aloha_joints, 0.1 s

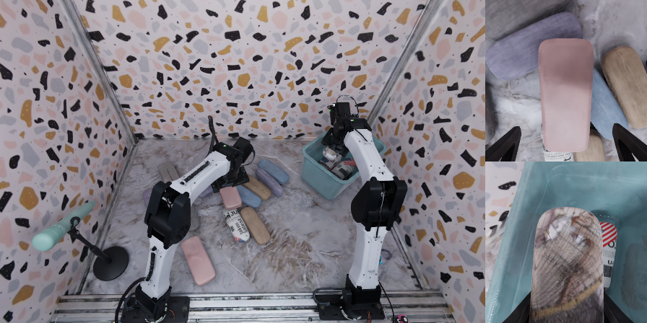R joints 2 125 125 -63 18 39, 521 -339 196, 47 -30 -83, -64 -76 -9, 58. L joints -33 122 109 -68 -11 -52, 393 87 115, 25 7 -97, 34 -94 3, 93. Camera -130 58 878, 64 -3 -77, -2 -100 2
[-0.573, 2.124, 1.909, -1.189, -0.198, -0.914, 0.98, 0.032, 2.173, 2.190, -1.097, 0.318, 0.673, 0.61]

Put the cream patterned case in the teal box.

[-0.574, 2.117, 1.890, -1.181, -0.187, -0.911, 1.00, 0.011, 2.287, 2.201, -1.051, 0.374, 0.756, 0.18]
